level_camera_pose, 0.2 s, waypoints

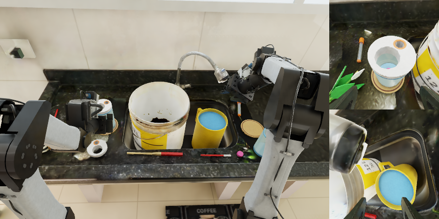R 274 530 614, -35 83 43, 86 47 -21, 53. L -233 587 520, -1 55 84, 100 0 1, 92. Camera 702, 3 71 70, 100 -4 0
R569633403465583543586547479053 L442647380499555584600500501092

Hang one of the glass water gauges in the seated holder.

R578637408480589541593531478050 L442647380499555584600501501092
